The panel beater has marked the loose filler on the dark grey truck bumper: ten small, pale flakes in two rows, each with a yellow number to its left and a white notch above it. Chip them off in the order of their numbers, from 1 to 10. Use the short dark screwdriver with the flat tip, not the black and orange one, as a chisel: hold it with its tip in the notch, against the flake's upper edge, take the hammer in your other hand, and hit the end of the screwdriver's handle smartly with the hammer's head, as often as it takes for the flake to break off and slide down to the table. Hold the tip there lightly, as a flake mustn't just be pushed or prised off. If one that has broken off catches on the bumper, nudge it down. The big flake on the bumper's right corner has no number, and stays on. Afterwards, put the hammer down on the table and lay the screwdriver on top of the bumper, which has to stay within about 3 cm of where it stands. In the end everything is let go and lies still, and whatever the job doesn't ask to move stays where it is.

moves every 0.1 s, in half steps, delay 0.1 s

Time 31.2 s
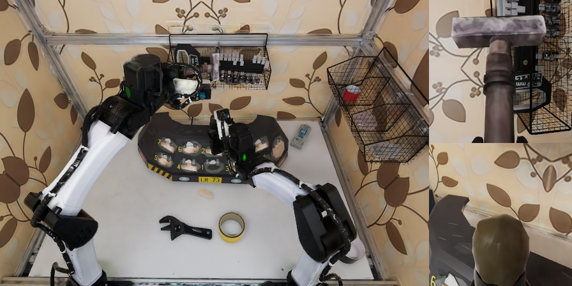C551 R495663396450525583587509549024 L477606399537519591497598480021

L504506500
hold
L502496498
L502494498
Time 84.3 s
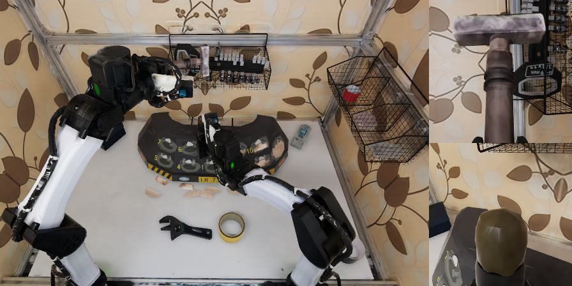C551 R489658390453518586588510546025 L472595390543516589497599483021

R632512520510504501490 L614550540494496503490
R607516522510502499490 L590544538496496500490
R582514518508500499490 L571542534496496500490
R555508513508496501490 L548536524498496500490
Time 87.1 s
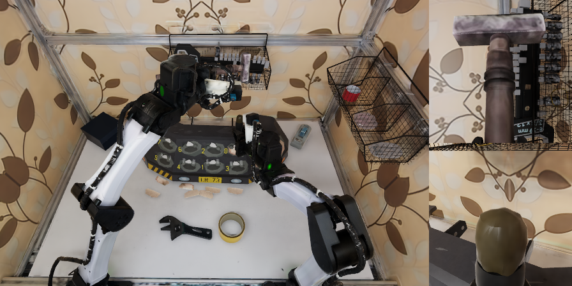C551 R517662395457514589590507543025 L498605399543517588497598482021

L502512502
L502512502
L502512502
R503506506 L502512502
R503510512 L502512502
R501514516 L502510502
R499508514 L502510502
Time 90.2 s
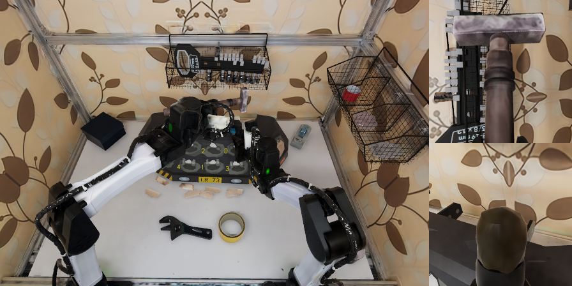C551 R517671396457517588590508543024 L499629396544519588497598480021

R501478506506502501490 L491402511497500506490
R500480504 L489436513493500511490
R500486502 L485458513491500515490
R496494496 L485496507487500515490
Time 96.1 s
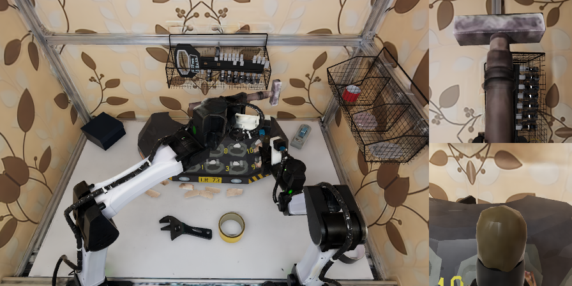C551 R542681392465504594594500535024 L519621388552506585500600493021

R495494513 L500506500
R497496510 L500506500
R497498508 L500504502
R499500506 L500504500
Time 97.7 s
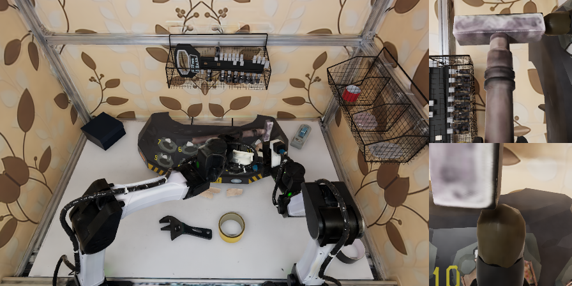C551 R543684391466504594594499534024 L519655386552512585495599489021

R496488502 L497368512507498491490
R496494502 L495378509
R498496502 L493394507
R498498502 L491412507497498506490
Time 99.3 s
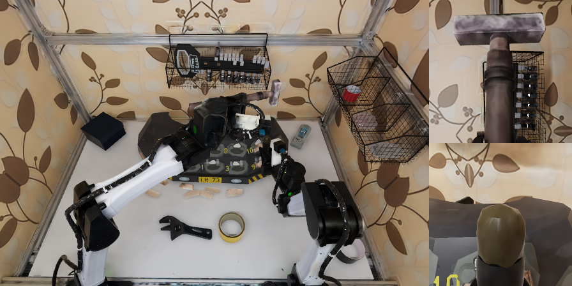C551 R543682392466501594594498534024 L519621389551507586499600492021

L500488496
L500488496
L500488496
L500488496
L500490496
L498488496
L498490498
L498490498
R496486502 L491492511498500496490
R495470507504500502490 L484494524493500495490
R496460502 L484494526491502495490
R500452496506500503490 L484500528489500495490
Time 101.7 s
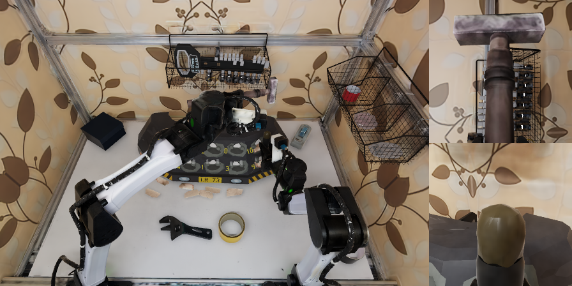C551 R542676392466498594594498534024 L518622392552511585501599486021

L498492498
L498492498
L498494498
L498494498
L498494498
L498494498
L498494498
R499506506 L498494498
R495510511 L498496498
R493514515
R492520517 L498496498
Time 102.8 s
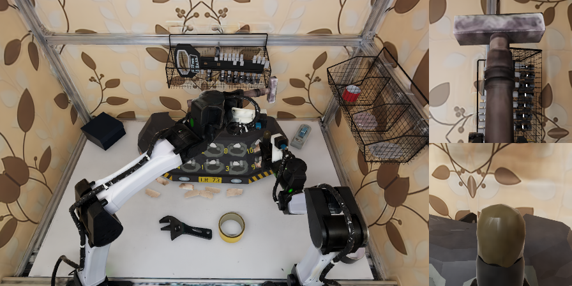C551 R542676392466498594594498534024 L518622393552510585502599487021

R491526515 L498494498
R491522513 L498492498
R493516511 L498492498
R493512509 L498492498
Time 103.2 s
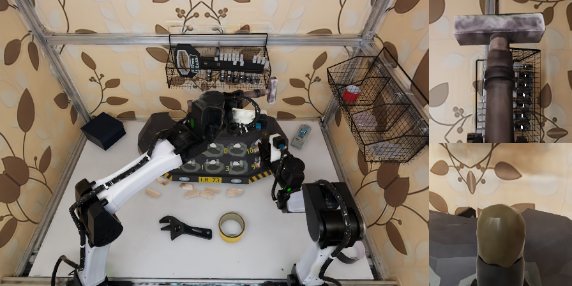C551 R541679394465500594594499535024 L518622393552511585502599486021

R495512507 L498494498
R496514504 L498494498
R498516502 L498492498
R498518500 L498494498
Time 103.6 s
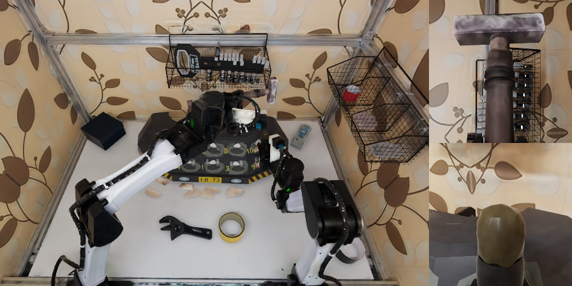C551 R541679394465499594594499535024 L518622393552511585502599486021

R500520498 L498494498
R501522494 L498494498
R503524492 L498494498
R503526490 L498494498
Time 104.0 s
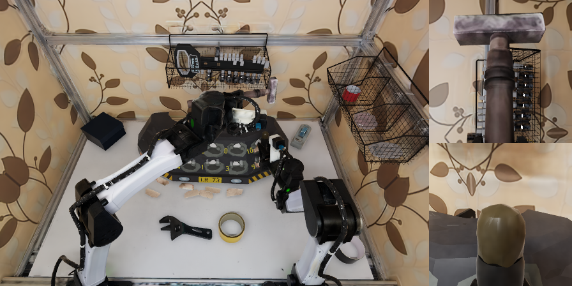C551 R541679394465497594594498535024 L518622393552511585502599486021

R503530490 L498494498
R501530492 L498494498
R501530492 L498494498
R499530494 L498496498
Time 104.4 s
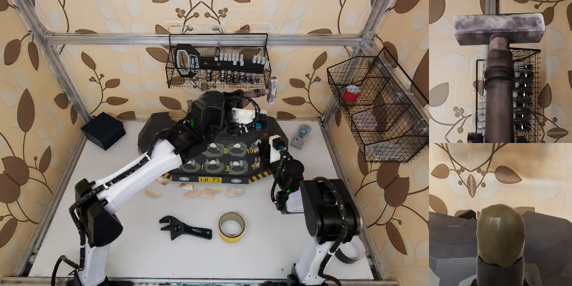C551 R541679394465496594594498534024 L518622393552511585502599486021

R499530494
R499526494
R502518496
R500518498
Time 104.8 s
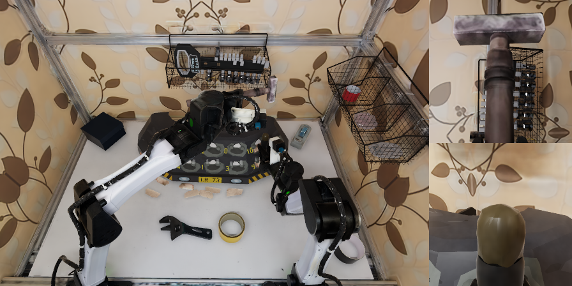C551 R541680393465496594594498534024 L517621392552510585502599487021

R500518500
R500516500
R500516500
R500516500
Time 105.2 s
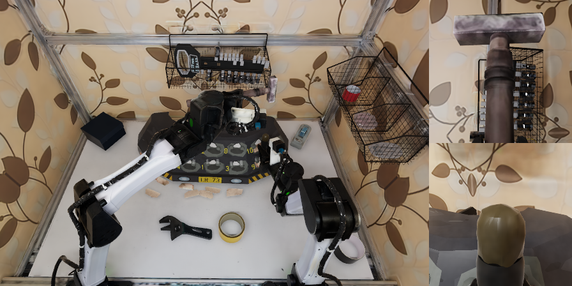C551 R541680393465495594594498534024 L517621392552510585502599487021

R500516500
R500516500
R500516500
R500516500
R500516500
R500514500
R500514500
R500514500 L514630483
R500514500 L527758463
R500514500 L525742468
R500514500 L533652483
R500514500 L526488502509500489490
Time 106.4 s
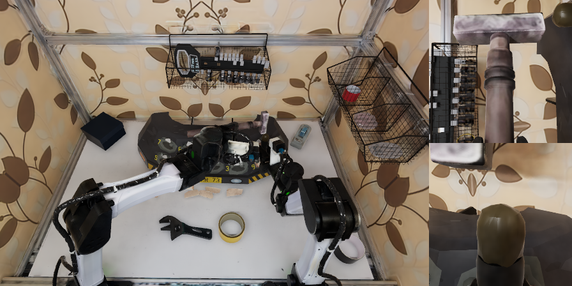C551 R542681393466496594594498534024 L516653388551517585497598482021

R498506500 L514412505511502489490
R498506500 L511392507505502493490
R498506500 L507384505
R500506500 L502396504
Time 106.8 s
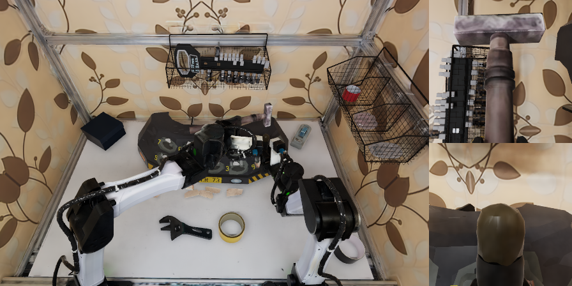C551 R542681393466497594594499534024 L517645389551510585503599487021

R500506500 L500416504495502507490
R500504500 L499436506491502511490
R498506500 L501454512489500513490
R498504500 L509502515487500515490
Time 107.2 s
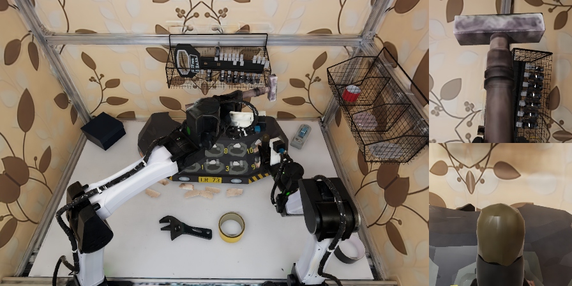C551 R542681393466497594594499534024 L516616388552501585510599493021

R500504500 L520554518486500519490
L528596523480502524490
L532606523480502524490
L532594523484502520490
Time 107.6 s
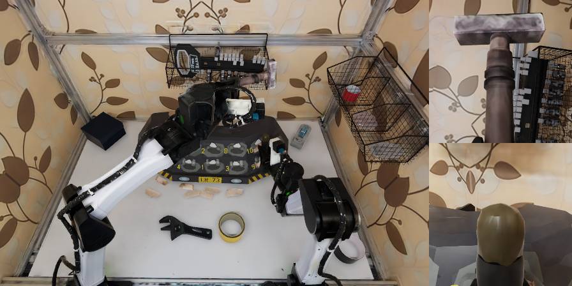C551 R542681393466497594594498534024 L514608388552501586510599493021

L528576520487502515490
L522560516491502513490
L513538509495500509490
L504512504
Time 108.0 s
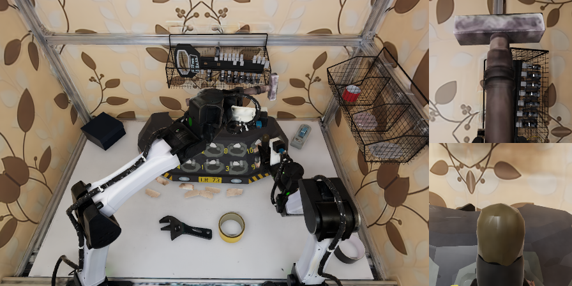C551 R542681393466497594594498534024 L517619390552510585502599486021

L498492500
L498488498
L498488498
L498488498
L498488498
L498488498
L498490498
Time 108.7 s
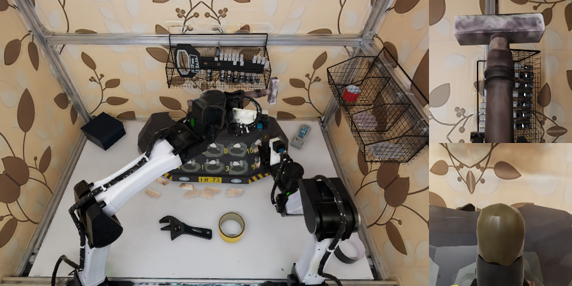C551 R542681393466497594594498534024 L518621391552512585501599486021

L498490498
L498492498
L498492498
L498492498
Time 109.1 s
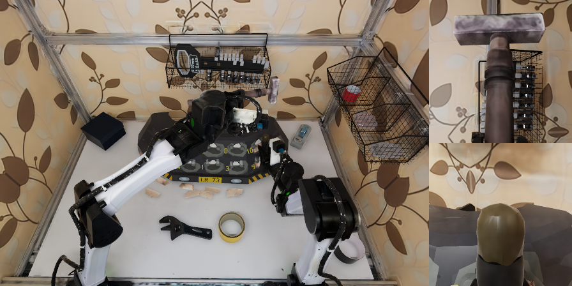C551 R542681393466497594594498534024 L518620391552511585501599486021

L498494498
L498494498
L500540502
L501586506
L509678491
L518738476
L516664476503502494490
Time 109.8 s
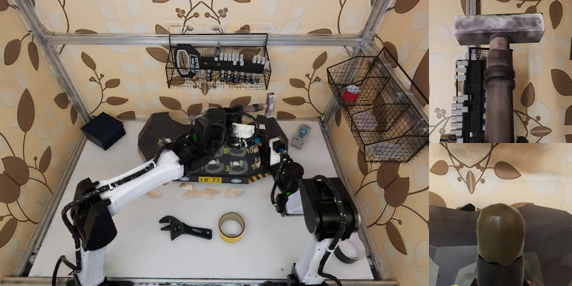C551 R542681393466497594594498534024 L518642391551515585498599484021

L515556485509502487490
R500476502510500501490 L518440500513504485490
R501434506526500502490 L511390507512504483490
R501434506526500502490 L505372512507502489490
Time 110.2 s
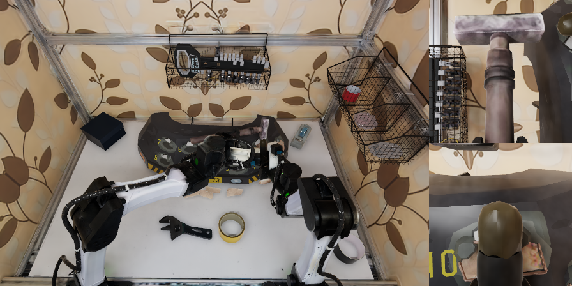C551 R542690392466509594594502534024 L517657389550515585499599484021

R501436506526500502490 L501364510503504494490
R499436506526500502490 L495374509
R499436506526500502490 L489392509496504504490
R501436506526500502490 L487412511493502509490
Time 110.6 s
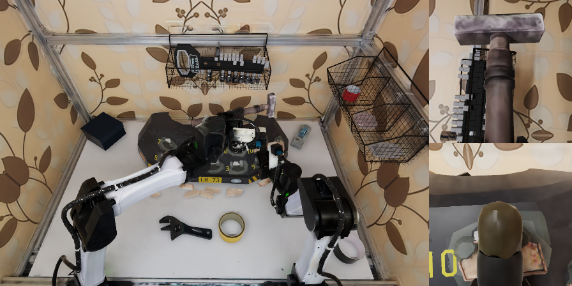C551 R542690392466509594594502534024 L519634391551505586506599490021

R501440506524500502490 L489428513491502511490
R500446504522500502490 L497472510489504513490
R498446502522500502490 L509524511485504515490
R500448502520500500490 L517570512482504520490
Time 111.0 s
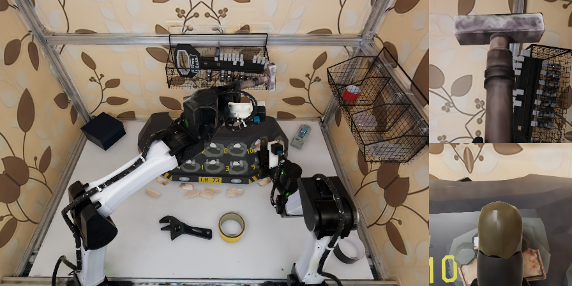C551 R542689393466506594594501534024 L515612391550498586512599495021

R500456502516500501490 L521582514480504522490
R502480498508500499490 L519568512484504518490
R500504496 L517552510489504513490
R500518498494500501490 L513534507493504509490
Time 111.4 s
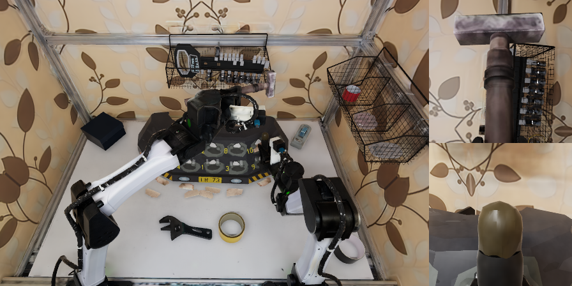C551 R542680393466495594594498534024 L516619392551507586505599489021

R500522498492500501490 L504512504
R500522498492500501490 L498492500
R500522498492500499490 L494480501
R500522498492500499490 L494480501504500496490
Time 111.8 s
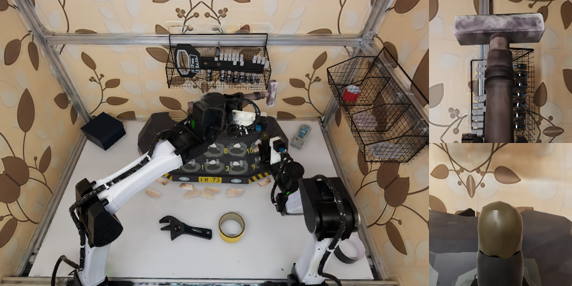C551 R542680393466495594594498534024 L518624393552513585500599485021

R500520498492500499490 L496486500
R500520498492500501490 L498492498
R500516498494500501490 L500494498
R500512498 L500494498
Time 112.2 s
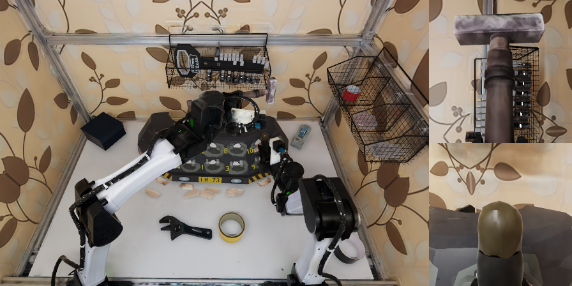C551 R542681393466497594594498534024 L517623393552512585501599486021

R500508500 L500494498
R500506500 L500494498
R500504500 L500494498
R502504500 L500494498
R500504500 L500494498
L500494498
L500494498
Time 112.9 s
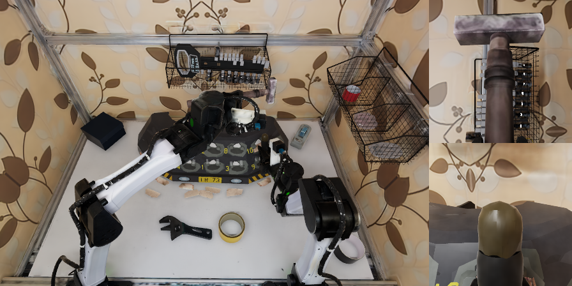C551 R542682393466498594594498534024 L517623393552512585501599486021

L500496498
hold
hold
hold
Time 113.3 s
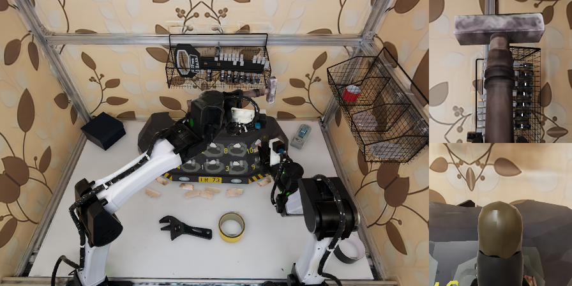C551 R542682393466498594594499534024 L517622393552511585502599486021

hold
R498476498 L496484500
R494454497 L490468501
R489418507508500503490 L481444514498498498490
R482380518519498506490 L477434528494498499490
R479380534523498506490 L476462546492498501490
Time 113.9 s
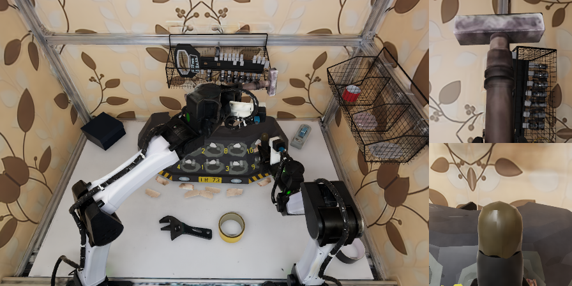C551 R541679393465499594594499535024 L516611392553506585506599490021

R482392544521500508490 L479514558484498505490
R488420541517500506490 L491572559477500514490
R491438537513500507490 L507602558474502519490
R494464527507500505490 L520612542474504521490
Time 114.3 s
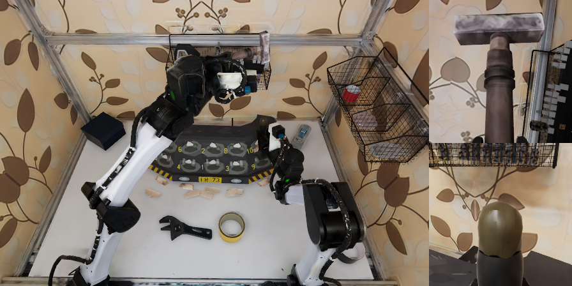C551 R538665399464488592593497536024 L508595398551495586515599497021

R496482516 L525596528477504516490
R497486510 L520572516483504512490
R497482508 L515550511487502507490
R497482508 L511540507488502505490
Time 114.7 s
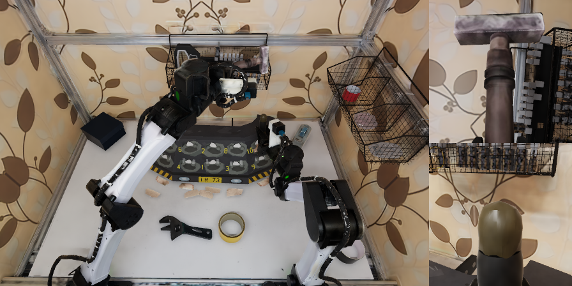C551 R538664400464487592593498536024 L510604402552504586509599490021

R497482508 L507534507490502503490
R497484506 L509534507490500503490
R498490504 L507532507492500505490
R498496502 L503516506
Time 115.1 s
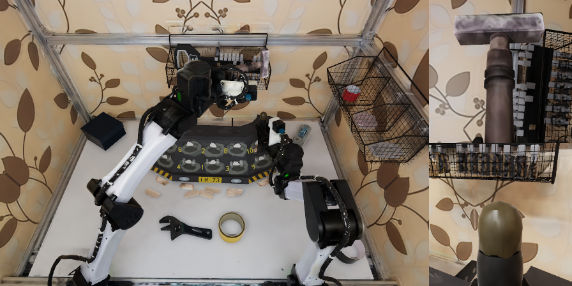C551 R538662401464485592593498537024 L511607402552507585508599487021

L503512506
L502510504
L502510504
L502510504
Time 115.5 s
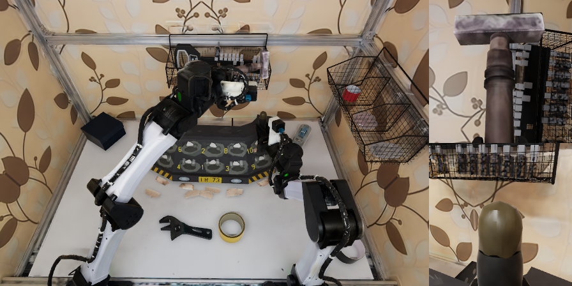C551 R538662401464485592593499536024 L511608402552508585507599486021

L500506504
hold
hold
hold
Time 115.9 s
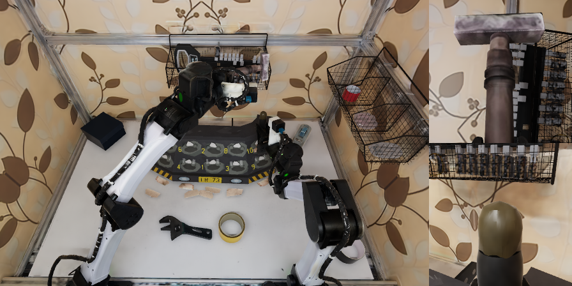C551 R538662401464485592593499536024 L511609402552509585506599485021

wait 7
R496504504502500496490 L496498498
R493510509501500492490 L492498497502498496490
R489516513503500490490 L487498495
R487520511503500488490 L476482484501498492490
R489518509503500488490 L465444473509498485490
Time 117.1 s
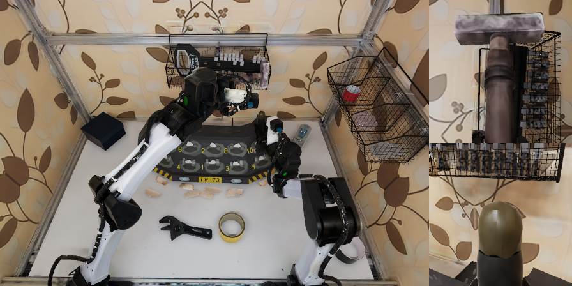C551 R536663403463486592593497537024 L513619405551516584502598480021

R491510507507500485490 L459412466514498479490
R496504504507500489490 L456396462518498474490
R498504504507500491490 L456398464518498474490
R500506500505500493490 L465414469516498478490
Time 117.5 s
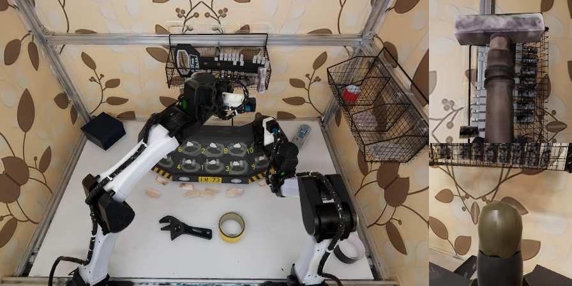C551 R535666404462488592593493537024 L511620404551516585504598480021

R500510498504500496490 L472430475513498485490
R502512496 L480444480509498487490
R504516496 L482452480507498491490
R505518493 L480454480505498491490
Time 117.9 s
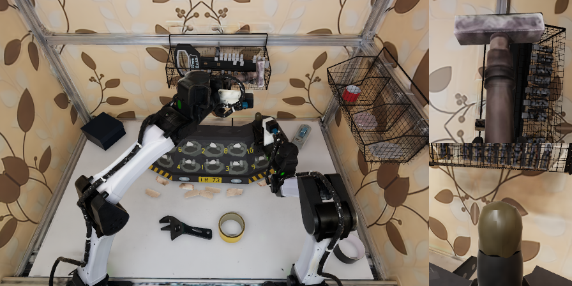C551 R535665404462487592593492537024 L509616403551511585508598483021

R507520489 L480454480507498491490
R507522487 L482456480505498491490
R509524485 L484460483505500493490
R509522487 L491470489505500493490
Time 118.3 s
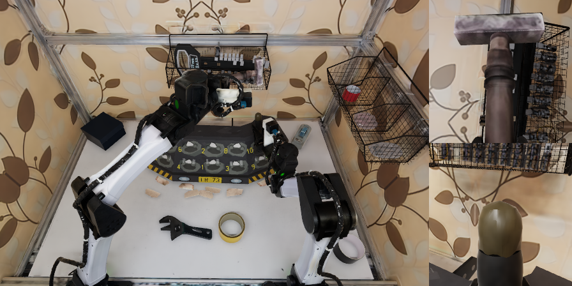C551 R535666404462486592593492537024 L507613402551509586510598484021

R507522489 L500488496
R505520491 L504504502
R505520491 L509518505
R507520491 L509522505496500504490
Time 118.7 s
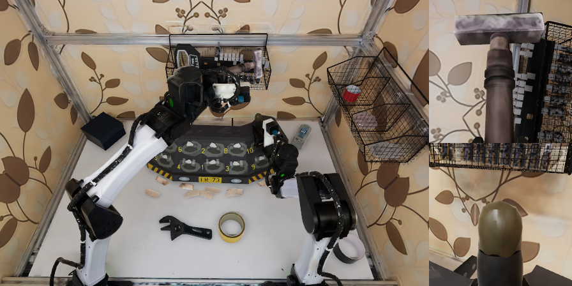C551 R535666403462486592593492537024 L506607400551504586514598488021

R503520492 L509522505496500504490
R504516496 L507522505496500504490
R504514498 L507520505496500504490
R502514502 L507518505
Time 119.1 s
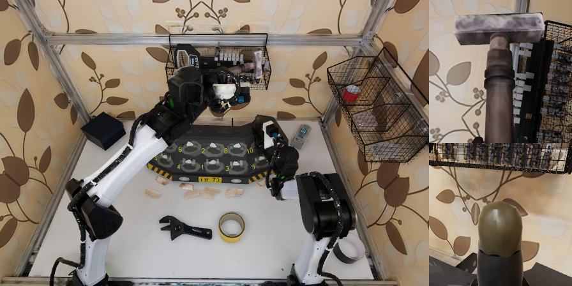C551 R535667402462485591592490537024 L506608400551504586514598487021

R502514502 L504514504
R502512502 L505514506
R502512502 L505512506
R502512502 L504512504
R502512502 L504512504
R502512502 L504512504
R500512502 L502512504
R500512502 L502510504
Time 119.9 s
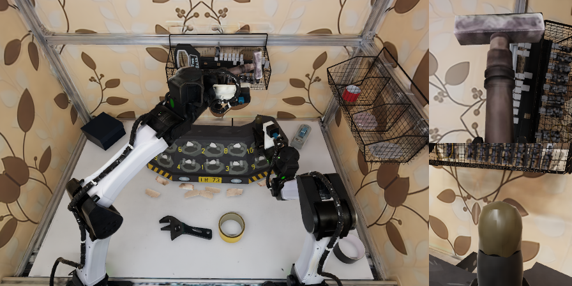C551 R535667402462485591592490537024 L506609401551505586513598487021

R500510502 L502506502
R500510502
R500510502
R500510502 L498494498
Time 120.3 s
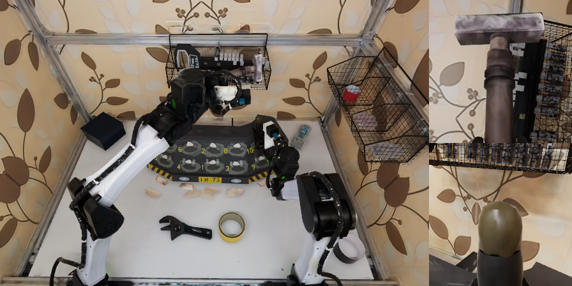C551 R535667402462485591592490537024 L507611401551506586512598486021

R500510502 L498494498
R500510502 L498494498
R500510502 L500494498
R500510502 L500494498
R498510500 L498494498
R498508500 L498494500
R498506500 L498494498
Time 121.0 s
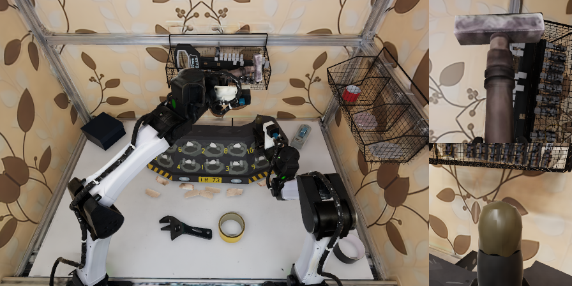C551 R536667402462485591592490537024 L507611401551506586512598486021

R498508500 L500494498
R498506500 L500494498
R498506500 L498494498
R498506500 L498494498
R500506500 L498494498
R500506500 L500494498
R500506500 L500494498
R500506500 L498494500
R500508500 L498494500
R502510498 L498494500
R502510498 L500494498
R502510498 L500494498
R500510498 L500496498
R500510498 L500496500
R500510498
R500510498 L500496498
R500510498
R500510498
R500510498
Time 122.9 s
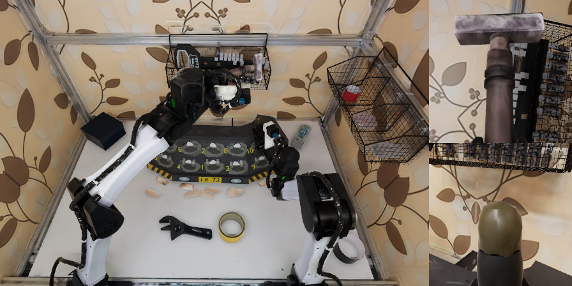C551 R536667402462485591592490537024 L506610401551506586512598486021

R500510498
R500510498
R500510498
R500510498
R500510500 L523622486
R500510500 L524634482
R500510500 L543748464
R502510500 L542656472504502496490
R502510500 L522558478513502485490
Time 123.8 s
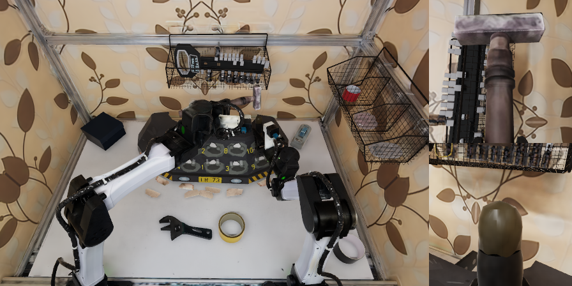C551 R536668402462487591592490537024 L510641398549514586507598480021

R500490500 L501440492513502487490
R498442502520500502490 L490384503515502485490
R498440502520500502490 L484360505513502489490
R500440502520500502490 L480348504509502491490
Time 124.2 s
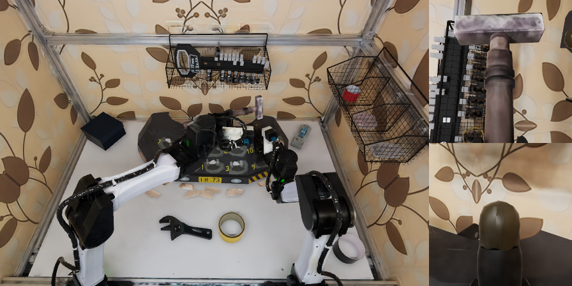C551 R536676401462495592592493538024 L512642397550510586509598483021

R502440504520500502490 L474364504
R500442502520500502490 L470388507
R498446500518500500490 L475420510493502507490
R500458496516500501490 L483446514489502511490
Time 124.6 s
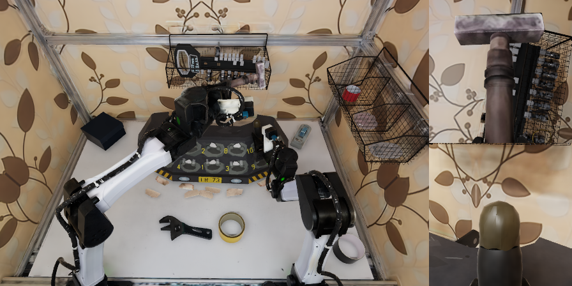C551 R536674402462493592592492538024 L508612397550498587518598492021

R502464496514500501490 L500502518485504515490
R502466496512500501490 L512550519480504518490
R500474496508500501490 L518582518478504520490
R500482496 L520582520480504518490
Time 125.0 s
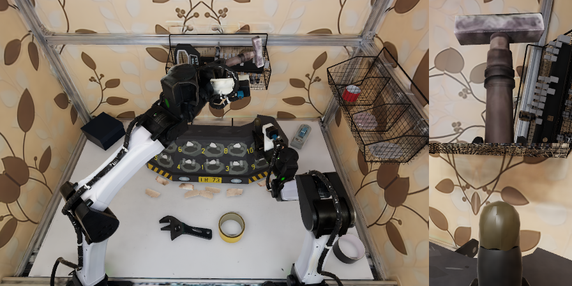C551 R536671402462489592592491537024 L505600397550496587519598494021

R500492498 L516564517485502513490
L511544513491502509490
R500506500 L507530509492502505490
R500506500 L503518508
